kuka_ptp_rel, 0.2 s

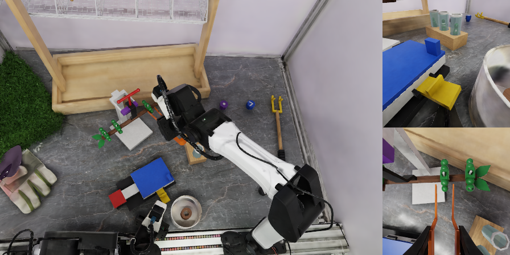R joints 37 99 79 -33 -4 2, 360 -26 153, 44 40 -80, 59 -80 -8, 35. L joints -93 116 22 67 -60 -23, 130 -18 25, 84 -46 -27, -49 -87 -3, 0. Camera 5 -6 865, 42 -13 -90, -6 -99 11

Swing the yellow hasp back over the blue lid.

R: PTP_REL {A1 -3.28, A2 -3.66, A3 -3.34, A4 -0.07, A5 -1.14, A6 -1.79}
R: GRIP(34.4)
L: PTP_REL {A1 0.40, A2 -3.40, A3 -0.27, A4 -2.77, A5 0.40, A6 0.42}
